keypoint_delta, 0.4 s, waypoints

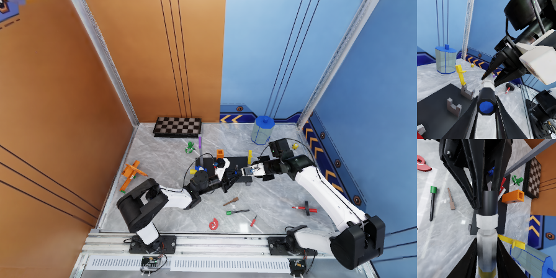R 194 704 399, -53 79 32, -17 -47 87, 28. L 124 702 380, 93 -1 37, 35 -29 -89, 26. Camera 897, -1 77 64, 100 1 0

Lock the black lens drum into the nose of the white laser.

R489494495474476511482502462 L500508503495513510515491466
